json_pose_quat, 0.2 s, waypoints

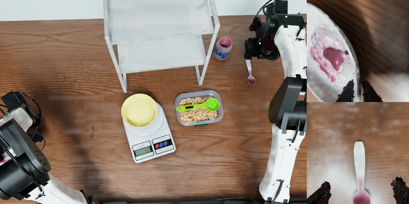R 528 -305 70, 19 1 -98, -1 -100 -1, 57. L 226 524 25, -21 53 -82, 30 -76 -57, 7. Camera 33 40 911, 36 3 -93, -1 -100 -3
{"right": {"position": [0.528, -0.305, 0.070], "rotation": [0.003, -0.995, 0.003, -0.095], "gripper": 0.057}, "left": {"position": [0.226, 0.524, 0.025], "rotation": [0.294, -0.938, -0.176, 0.055], "gripper": 0.007}}

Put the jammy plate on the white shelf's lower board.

{"right": {"position": [0.527, -0.305, 0.070], "rotation": [0.003, -0.996, 0.003, -0.094], "gripper": 0.058}, "left": {"rotation": [0.294, -0.938, -0.176, 0.056], "gripper": 0.000}}
